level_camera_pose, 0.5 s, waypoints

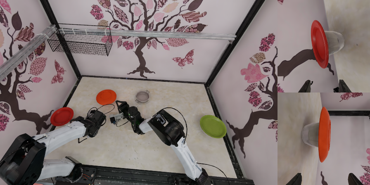R -134 730 505, -68 11 72, -8 -99 8, 67. L -370 690 348, -79 41 45, 35 91 -22, 40. Camera 805, 1 76 65, 100 -1 0
R467682376432511572492401508067 L407672337421541545535591478040

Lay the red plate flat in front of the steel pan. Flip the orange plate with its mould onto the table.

R459683380431506572496400504066 L402676345424540552534592480040
